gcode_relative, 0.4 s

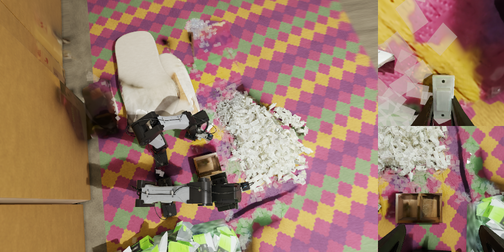R 271 -170 314, 48 2 -88, 3 -100 0, 92. L 217 168 18, 17 -11 -98, -55 -84 1, 22. Camera 107 -188 1292, 6 32 -95, 98 -20 0

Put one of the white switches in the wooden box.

T1 G91 G1 X-8.4 Y-15.7 Z0.1 A0.0 B0.0 C-3.8 S92.2
T2 G91 G1 X-2.5 Y-2.6 Z27.1 A-0.2 B0.7 C-0.5 S0.0
